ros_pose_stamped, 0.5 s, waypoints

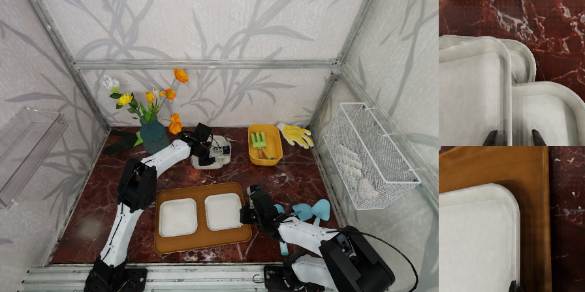R 237 -146 21, 51 42 -75, 12 -90 -42, 3. L 483 -24 62, 34 -41 -85, -94 -8 -34, 26. Camera -123 -43 864, 65 -1 -76, -1 -100 0
right_pose: {position: {x: 0.2375, y: -0.1463, z: 0.0211}, orientation: {x: -0.936, y: 0.002, z: -0.271, w: 0.224}}
right_gripper: {position: 0.0028}
left_pose: {position: {x: 0.4829, y: -0.0244, z: 0.0621}, orientation: {x: 0.682, y: -0.678, z: 0.274, w: 0.026}}
left_gripper: {position: 0.0264}

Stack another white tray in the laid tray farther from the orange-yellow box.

right_pose: {position: {x: 0.2392, y: -0.1474, z: 0.0180}, orientation: {x: -0.938, y: 0.004, z: -0.270, w: 0.216}}
right_gripper: {position: 0.0144}
left_pose: {position: {x: 0.4853, y: -0.0281, z: 0.0699}, orientation: {x: 0.672, y: -0.682, z: 0.285, w: 0.026}}
left_gripper: {position: 0.0000}
